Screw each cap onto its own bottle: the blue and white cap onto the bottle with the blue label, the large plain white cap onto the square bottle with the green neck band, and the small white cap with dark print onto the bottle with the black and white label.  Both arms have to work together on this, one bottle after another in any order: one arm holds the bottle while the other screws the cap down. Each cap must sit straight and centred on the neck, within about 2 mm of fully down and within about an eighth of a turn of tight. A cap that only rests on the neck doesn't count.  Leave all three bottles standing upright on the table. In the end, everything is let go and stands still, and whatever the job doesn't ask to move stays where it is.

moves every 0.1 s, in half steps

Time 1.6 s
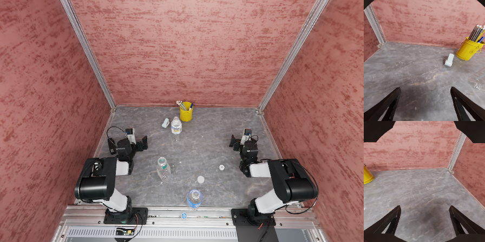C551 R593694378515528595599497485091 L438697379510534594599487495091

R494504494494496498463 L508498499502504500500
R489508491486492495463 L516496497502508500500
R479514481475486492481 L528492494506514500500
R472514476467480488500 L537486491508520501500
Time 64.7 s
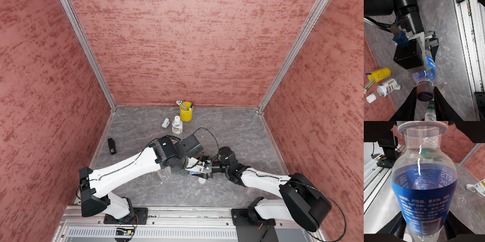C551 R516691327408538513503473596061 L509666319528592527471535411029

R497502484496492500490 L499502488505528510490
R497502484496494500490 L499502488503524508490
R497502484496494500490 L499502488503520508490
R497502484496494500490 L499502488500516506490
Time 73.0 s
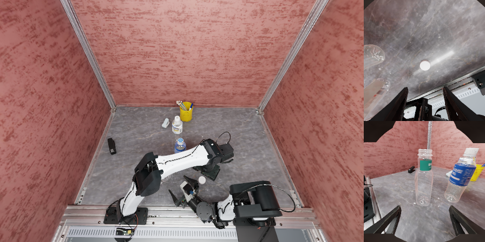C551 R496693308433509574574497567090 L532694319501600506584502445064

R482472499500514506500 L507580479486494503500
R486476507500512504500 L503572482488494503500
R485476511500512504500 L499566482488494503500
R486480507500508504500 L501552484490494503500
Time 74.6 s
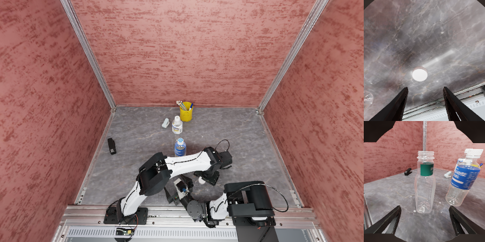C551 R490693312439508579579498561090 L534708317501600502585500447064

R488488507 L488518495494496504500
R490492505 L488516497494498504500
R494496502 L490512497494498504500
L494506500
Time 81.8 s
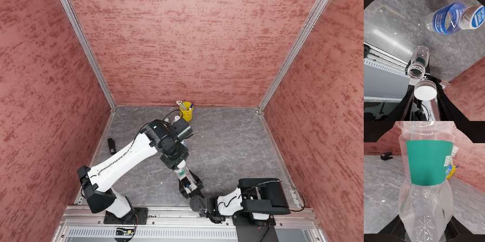C551 R506696320457517589583469546057 L501659318530596501571477567039

R526496502502504496490 L489482493501482490490
R526496502502504496490 L500490496501490492490
R530494504 L502496496501494492490
R530492504 L506496498503496492490
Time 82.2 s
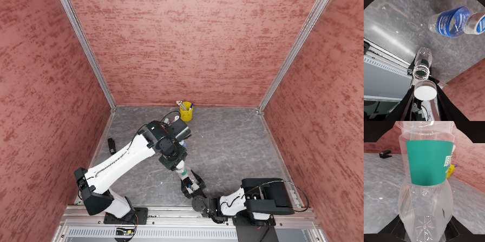C551 R509696320458518589583468546057 L501660317530595502568478570039

R530494504502504496490 L506496498503496492490
R522494502 L506488498505496492490
R516496503 L504484496505498492490
R512496503 L502480496505498492490
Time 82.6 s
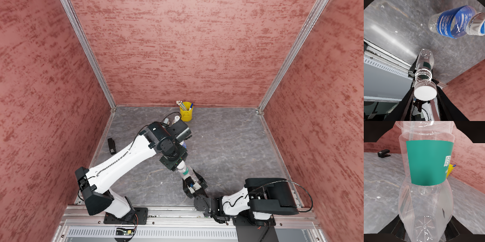C551 R511696321458519589583467546057 L501661318530595502567478571039

R512498503 L500482496505498492490
R512496501 L500482494503498492490
R510496501 L500482494503498492490
R508496501 L500484494504498494490
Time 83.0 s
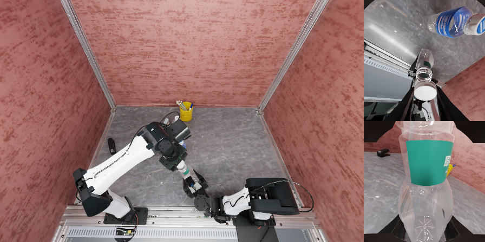C551 R512696321459519589583467545057 L501660318532595503566476571039

R506496502 L502490496
R506498502
R504498502
hold
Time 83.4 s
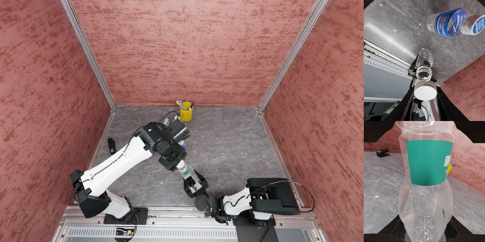C551 R512695321459518589583466545057 L501659317533594504565474572039

hold
hold
hold
hold
L504518502
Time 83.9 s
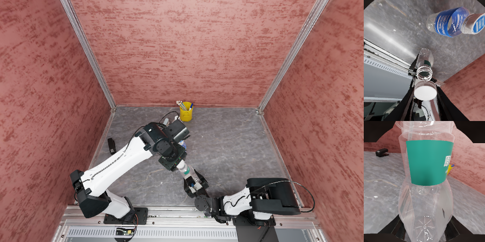C551 R512695321459518590583466544057 L501659317534594504565474571039

L506532500
L506532500
L508522501
L510512505504500496490
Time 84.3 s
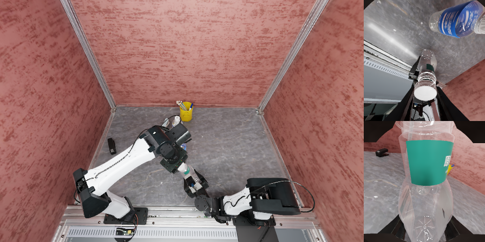C551 R512695321459518590583466544057 L502664317532595502566476571039

L508510503
L506508502
L506508502
L506512500
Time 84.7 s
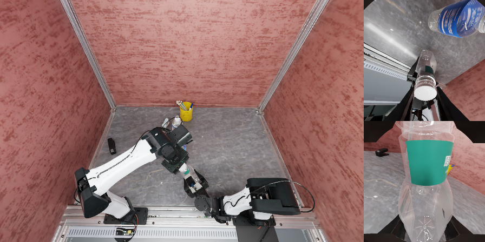C551 R512695321460518590583466544057 L503667317532595503566475571039

L506512500
L506514500
R496496498 L506512500
R496494498 L506508500504510498490
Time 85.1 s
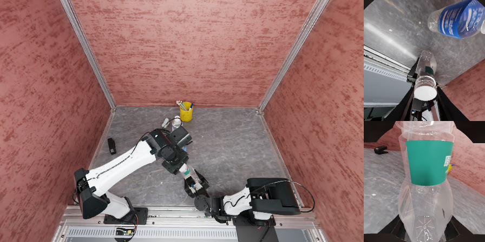C551 R513696321460519590582464544057 L503668318533594504565474571039

R494492498500500506490 L506506500506520500490
R494492498500500506490 L506506500516548501490
R494494498500498506490 L504508498524572502490
R494494498500498506490 L504508498520560503490
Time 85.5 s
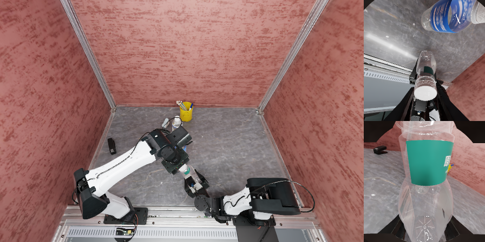C551 R513696321461519590583464544057 L503668318533594505577470556039

R494494498500498506490 L504508498514542501490
R494496498 L504508498506524502490
R496498498 L502512498502514502490
R496498498 L502512498500510504490
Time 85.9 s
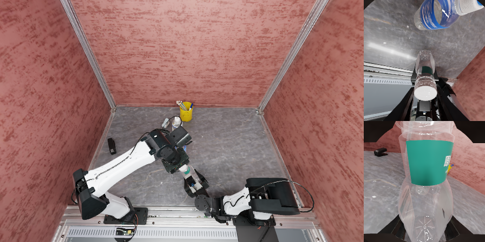C551 R513695321460518590583466544057 L504668318534594505583467546039

L502512498500508502490
L502512498500506502490
L502512498
R496496500 L500508496
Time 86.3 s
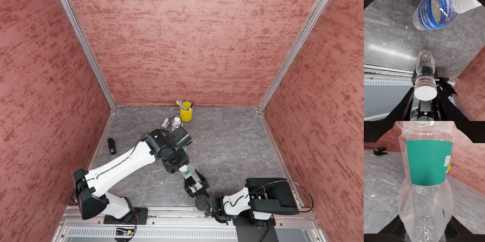C551 R513696321461518590583465543057 L504668318534594505584467543039

R494494498 L500506496
R494494498 L500506496
R494494498 L500506496
R494494498 L500506496
R494494498 L500506496
R494494498 L500506496
R496494500 L500506496
R496494500 L500506496
R496494500 L500506496
R496494500 L500506496
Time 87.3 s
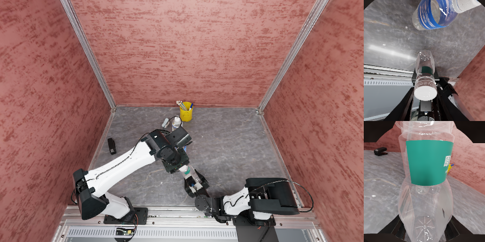C551 R513696321460518590583465544057 L504668318535594505584466542039

R498494500 L500506496
R498496500 L500506498
R498496500 L500506498
R498496500 L500506498
R498496500 L500506498
R498496500 L500506498
R498496500 L500506498
R498496500 L502506498
R498496500 L502506498
R498496500 L500506498
R498496500 L500508498510538505490
R498496500 L500508498525578506490
L500508498537610507490
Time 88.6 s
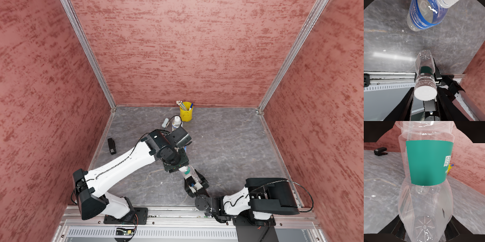C551 R513696321460518590583465544057 L504668318534594505591465522039

R498496500 L500506498543626509490
R498496500 L502506498533594508490
L502506498518560505490
L502506500508530503490
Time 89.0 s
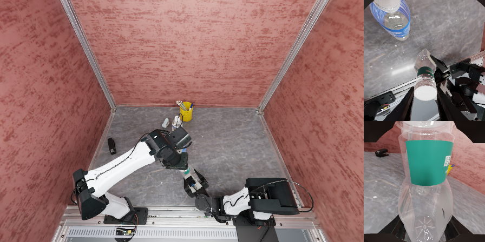C551 R512695321459518590583466544057 L503668317534594505592468475039

L504506500502514502490
R504502500 L504506500
R504502500 L504506500
R504504500 L504506500
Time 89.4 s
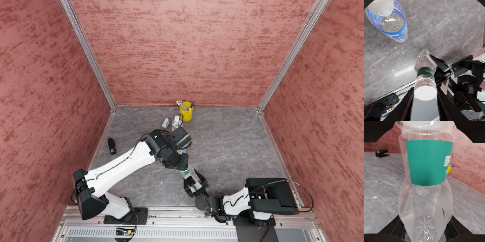C551 R512695321459518590583466544057 L503668317534594505590469470039

R504502500 L504504498
R504502500 L504504500
R504502500 L504504500
R504502500 L504504500
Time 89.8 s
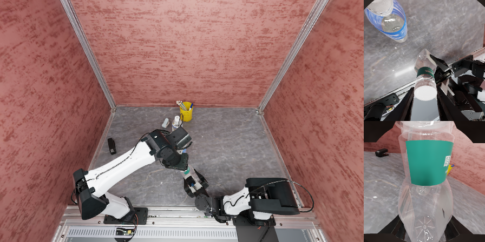C551 R512695321459518590583466544057 L503669317534594505590469470039

L504504498
L504504498
L502504500506526502490
L502504500518554503490
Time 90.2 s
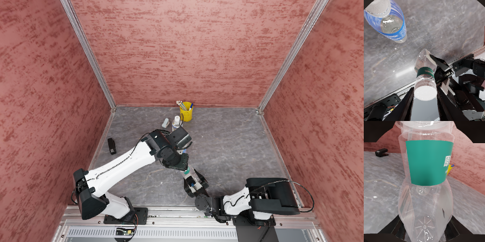C551 R513695321460518590583466544057 L503669317534594505588471464039

L502504500526578504490
L500504500530592504490
L500504500532598506490
L500504500534602506490
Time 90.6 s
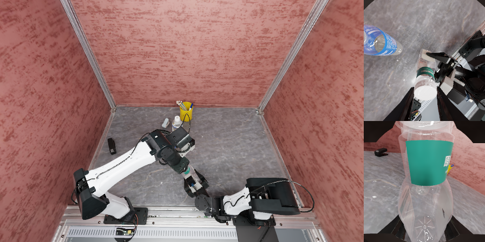C551 R513695321460518590583466544057 L503669317533594505569479431039

L500504500534604506490
L500502500534604506490
L500502502534606504490
L500502502534606504490
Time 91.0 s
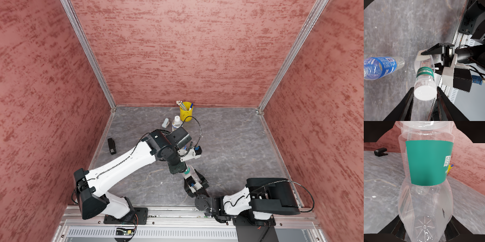C551 R513695321460518590583465544057 L503669318533594506527496404039

L500502502534606506490
L500502500534606506490
L500502500524576504490
L500504500514548503490
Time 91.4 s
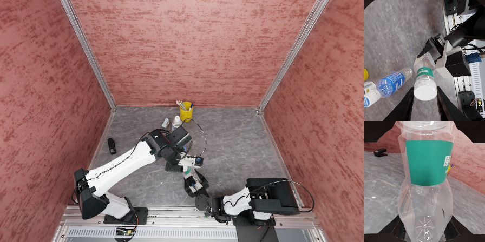C551 R513695322461518590584466543057 L503669318534594506478514403039

L498504498506526502490
R496502498 L498504498502516502490
R496502498 L498504498500510502490
R496504498 L498504498498508502490
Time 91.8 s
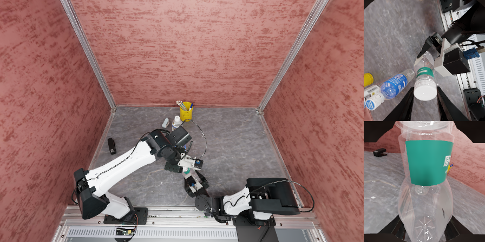C551 R513695322461518590584466543057 L503669318534594506471517406039

R498502498 L498504498
R498502500 L498504496
L498504496
L498504496
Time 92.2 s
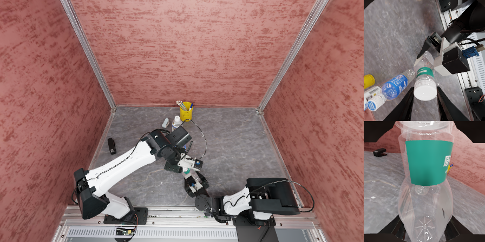C551 R513695322461518590584466543057 L503669318534594506469517407039

L498504496
L498504496
L498504496
L498504496484470499490
L498504496474442498490
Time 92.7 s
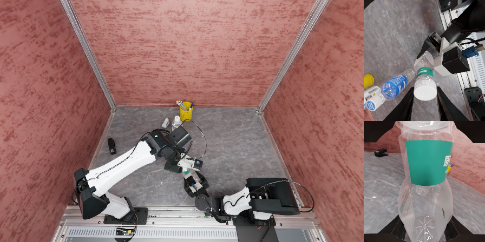C551 R513695321460518590583466544057 L503669318534594506469517406039

L500504496476444498490
R504500504 L504502498480452497490
R508498503502506496490 L504502500486464497490
R508498503502506496490 L504502500488472497490
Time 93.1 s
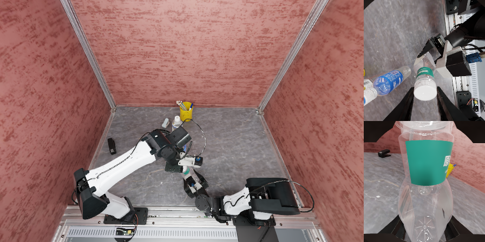C551 R512696321457519588583468547057 L502669318533594505483511402039

R508498503502506498490 L504502500490478497490
R506498504502506498490 L504502500492482497490
R506498504502506498490 L504502500492484499490
L502502498494488498490
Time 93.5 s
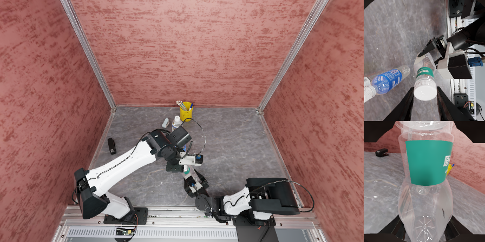C551 R513696321460518590583467544057 L503669318533594505491509401039

L500502498496492500490
hold
R496500498 L498500496
R496498498 L498500496
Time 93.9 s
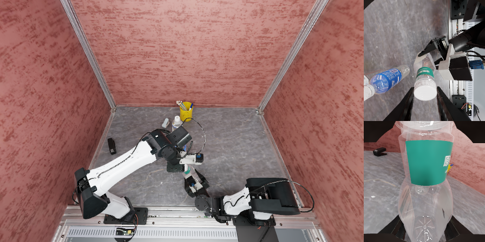C551 R513696322461518590583466543057 L503669318534594505494508400039

R494500498 L498500496
R496500498 L498500496
R496500500 L498500496
R496498500
R496498500 L498500496488474499490
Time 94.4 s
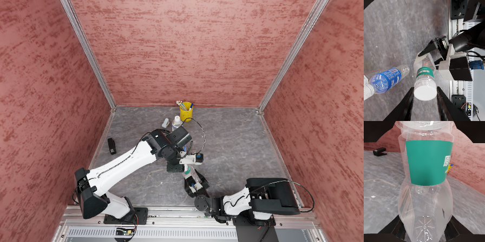C551 R513696321461518590584466543057 L503669318533594505495507400039

R496500500 L498500496478446498490
R496498500 L498500496480450497490
L500500496486466499490
L500500496494484498490
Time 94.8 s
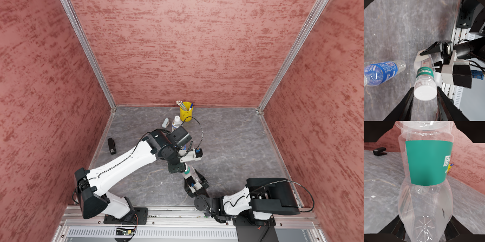C551 R513696321461518590583466543057 L503669318533594505516499401039

L500500496496494498490
hold
hold
hold
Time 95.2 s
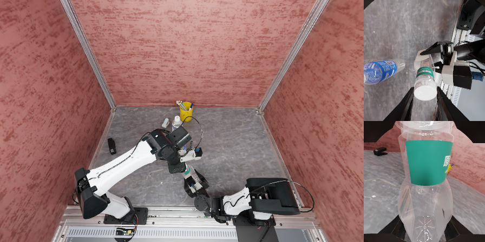C551 R513696321461519590583466543057 L503670318533594504519498402039

hold
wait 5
L502498498502502498522
L502498498502502498522
L502498498502504498520
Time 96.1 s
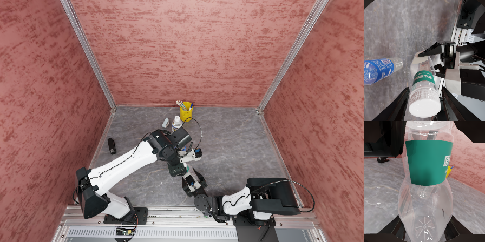C551 R510691321458514590585473544057 L502672317531595502520496402059

R518526499499500486490 L504486504506504496500
R526546500496500476490 L506480502506504494500
R526546500496500476490 L504480502506504494500
R524544500498502478490 L504482502506504496500
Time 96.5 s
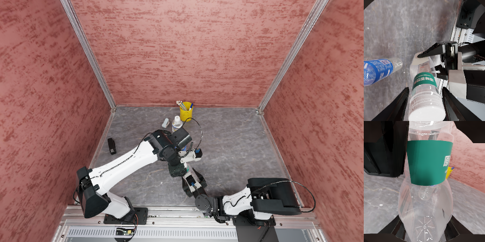C551 R510691321458514590585473545057 L503672317532595501520495402060

R520536501499502480490 L502470506508502495500
R512528501499502484490 L499458508508502497500
R510522501499502488490 L497464508490456497500
R506516502499502492490 L492482505472410498500
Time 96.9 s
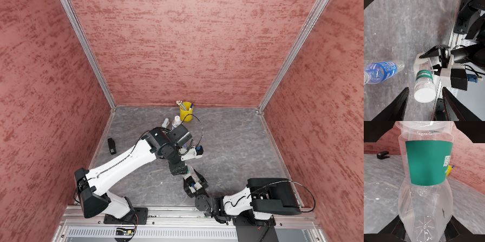C551 R512694321459517589583467545057 L504666317535593503525494404060

R504510502 L488500503454372499500
R502504500 L488502505446352498500
L490502505444342498500
L490502507442336498500
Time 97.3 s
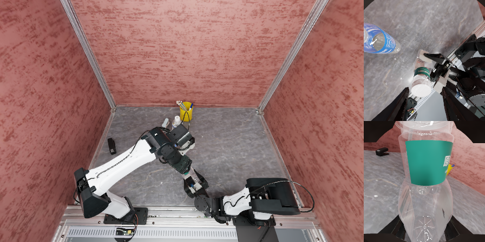C551 R512696321459519589582465545057 L504666317535594502578473443060

L490502507442334498500
L490502507442334498500
L491502509442332498500
L491502509442332498500
